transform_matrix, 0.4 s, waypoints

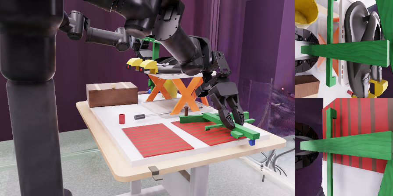R 569 -326 45, 1 -60 -80, 100 2 -1, 26. L 528 238 134, 5 -76 -65, -100 -6 -1, 26. Camera 0 -954 336, 37 90 -24, 92 -38 0
right matrix: -0.022 1.000 0.008 0.569 0.803 0.023 -0.595 -0.326 -0.595 -0.007 -0.803 0.045; gripper: 0.026
left matrix: 0.032 -0.998 0.046 0.528 -0.648 -0.056 -0.760 0.238 0.761 -0.005 -0.649 0.134; gripper: 0.026

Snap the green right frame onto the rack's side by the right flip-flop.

right matrix: -0.019 1.000 0.006 0.570 0.806 0.019 -0.592 -0.326 -0.592 -0.006 -0.806 0.076; gripper: 0.000
left matrix: 0.033 -0.998 0.047 0.528 -0.648 -0.057 -0.759 0.238 0.761 -0.005 -0.649 0.134; gripper: 0.000
